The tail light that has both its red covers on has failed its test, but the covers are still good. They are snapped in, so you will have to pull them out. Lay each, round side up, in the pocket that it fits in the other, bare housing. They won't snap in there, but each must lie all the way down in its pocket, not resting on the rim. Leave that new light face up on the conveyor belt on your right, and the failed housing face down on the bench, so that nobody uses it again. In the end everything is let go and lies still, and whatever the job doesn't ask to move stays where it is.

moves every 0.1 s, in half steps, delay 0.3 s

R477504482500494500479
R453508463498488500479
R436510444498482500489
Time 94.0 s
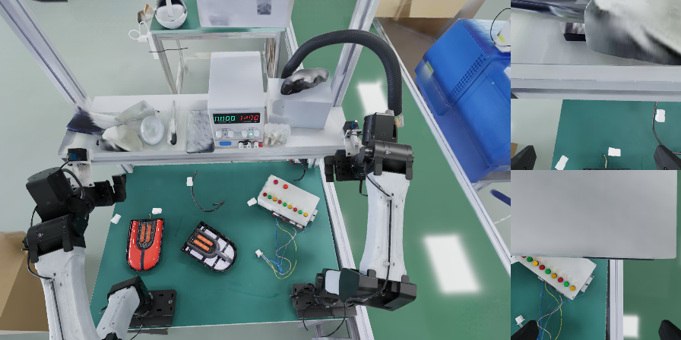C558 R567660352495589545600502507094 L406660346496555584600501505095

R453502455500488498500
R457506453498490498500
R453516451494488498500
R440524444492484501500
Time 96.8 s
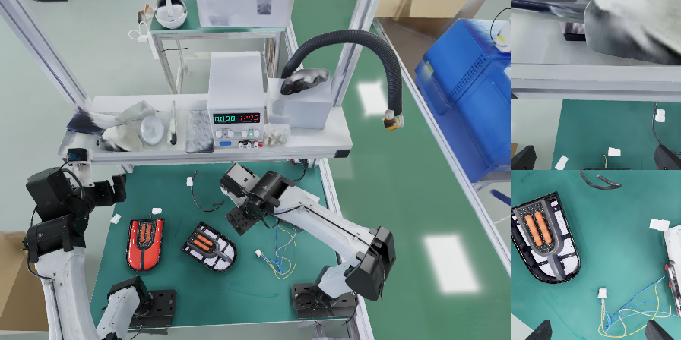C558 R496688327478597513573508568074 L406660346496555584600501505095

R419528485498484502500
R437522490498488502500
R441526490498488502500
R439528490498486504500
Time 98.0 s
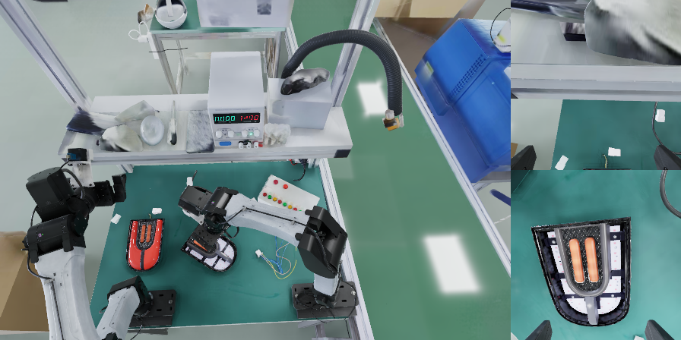C558 R471707322479598503558510581074 L406660346496555584600501505095

R489524493504492496500
R495524492504494496500
R502526494504494494500
R506530494503496490500
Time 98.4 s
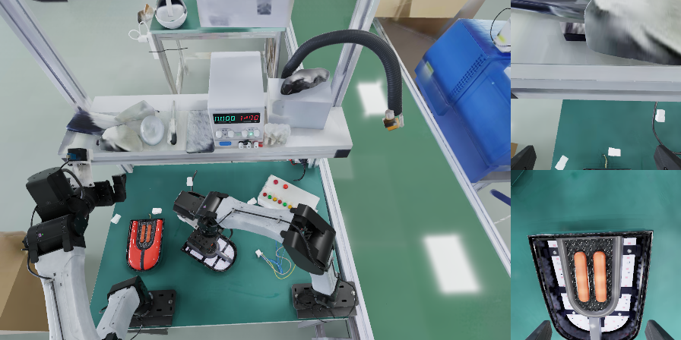C558 R467713321480598501554510583074 L406660346496555584600501505095

R508532495503496490500
R508532493501496488500
R510528495501496490500
R508520497501498492500
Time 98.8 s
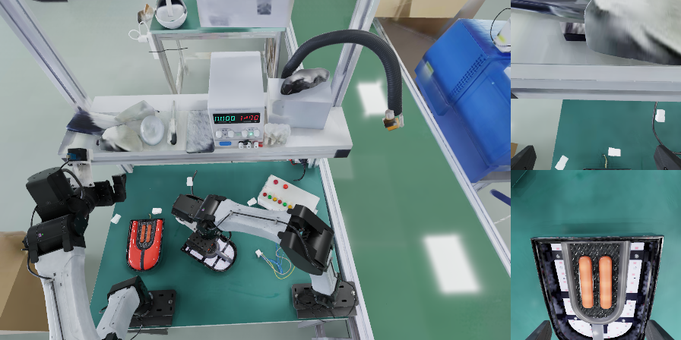C558 R466715320480598502553509584074 L406660346496555584600501505095

R508514497502498494500
R508512497502498494500
R508514495501498492500
R510514495501498492500
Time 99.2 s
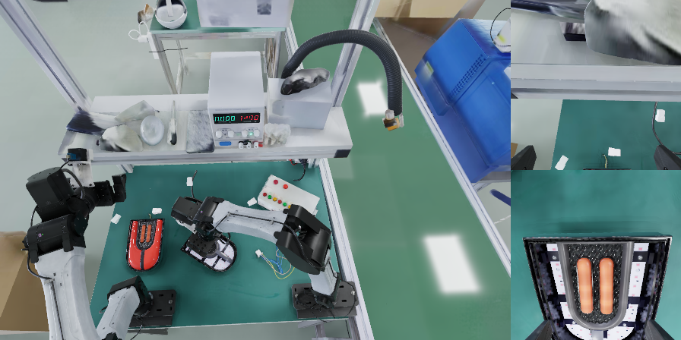C558 R466717320482598502553508584074 L406660346496555584600501505095

R510512495501498492500
R510512495501498492500
R510512497501498492500
R510512495499498492500
R510512495500498494500
R510512495500498494500
R510512495499498492500
R508512495500498494500
R508512495500498494500
R496520498510496497500
R484528501522494501500
R488536501518494497500
R494536502512496493500
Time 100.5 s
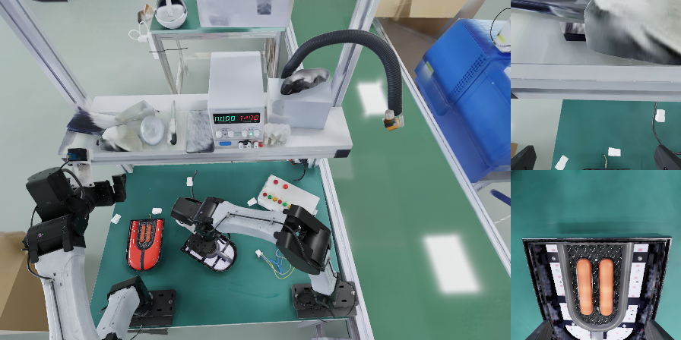C558 R466717320482598503553507585074 L406660346496555584600501505095

R501536508505500492500
R508538505503500488500
R510532503501500488500
R512530503501500488500
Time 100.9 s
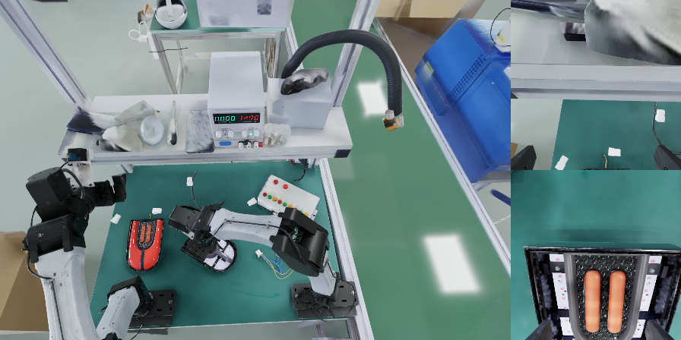C558 R464721319481598508550502587074 L406660346496555584600501505095

R512528501501500490500
R512526501501500490500
R512522501501500492500
R512518499501500492500
